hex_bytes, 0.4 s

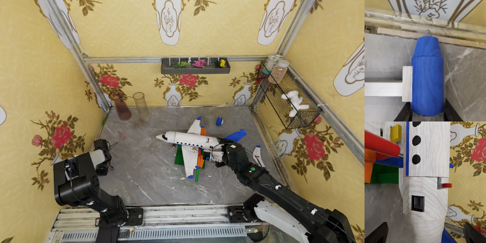R 185 684 392, -26 52 82, 8 -83 55, 92. L -476 827 328, -52 85 1, -14 -10 98, 36. Camera 849, 0 77 64, 100 0 0

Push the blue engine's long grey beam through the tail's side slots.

7F27EC9229187D2877031800800800800800800C3E
